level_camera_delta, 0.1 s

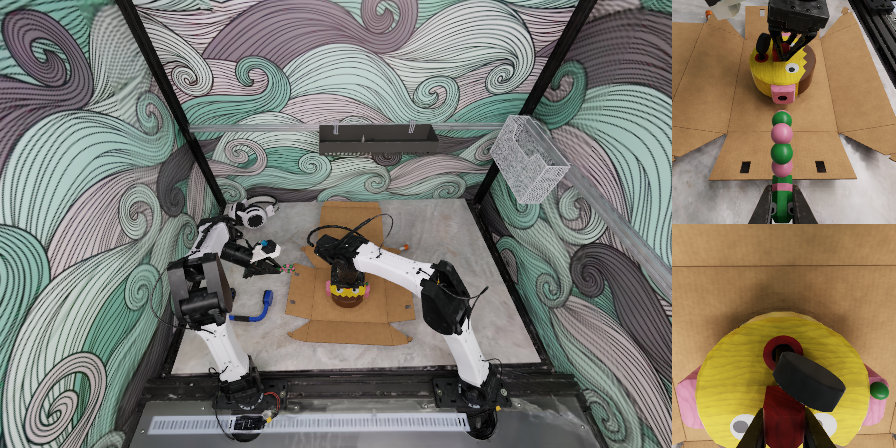R 31 808 427, 3 98 18, 100 -2 -5, 22. L -190 737 441, 80 60 -5, -5 -1 -100, 12. Camera 890, -1 76 65, 100 1 0

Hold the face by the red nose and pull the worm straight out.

R500500500500500500478 L500491501504500501488
